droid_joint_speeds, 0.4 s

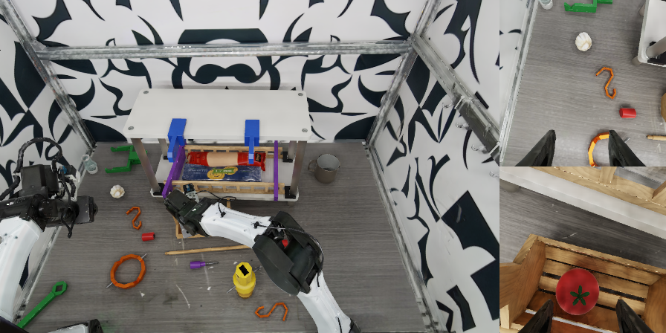R joints 54 125 97 -37 20 31, 347 77 64, 50 13 -86, 31 -95 4, 62. L joints 12 71 65 -51 3 4, 310 367 195, 52 8 -85, 15 -99 0, 51. Camera -110 -83 889, 63 0 -77, -1 -100 -1

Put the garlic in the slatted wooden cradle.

[0.06, -0.23, 0.03, -0.27, 0.07, 0.10, 0.33, -0.12, 0.53, 0.17, 0.24, -0.15, -0.31, 0.36]
